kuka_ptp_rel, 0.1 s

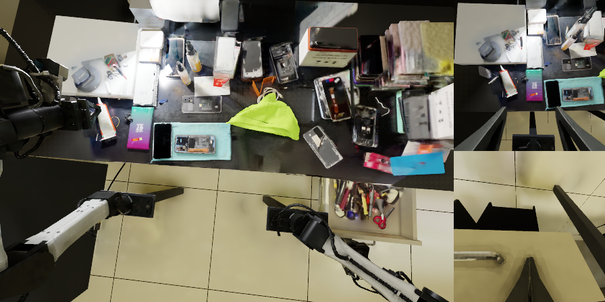R joints -120 147 66 -28 -18 50, -87 -568 -178, 42 11 -90, -14 99 5, 0. L joints 4 69 80 -72 2 3, 274 325 273, 49 0 -87, 1 -100 0, 70. Camera 134 -83 759, 13 6 -99, 9 -99 -4

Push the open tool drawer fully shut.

R: PTP_REL {A1 2.39, A2 -0.57, A3 -1.70, A4 2.09, A5 -0.90, A6 2.42}
L: GRIP(70.2)
